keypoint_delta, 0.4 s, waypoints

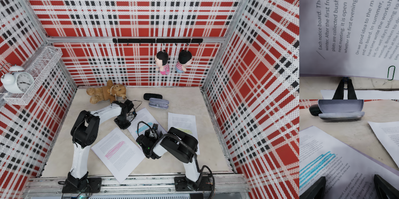R 50 886 430, 22 42 88, 97 1 -24, 79. L -175 885 455, -5 100 -4, 71 1 -71, 7. Camera 899, 1 78 63, 100 -1 0

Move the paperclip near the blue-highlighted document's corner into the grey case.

R500506498498516490491513497 L493486497493501503499500497
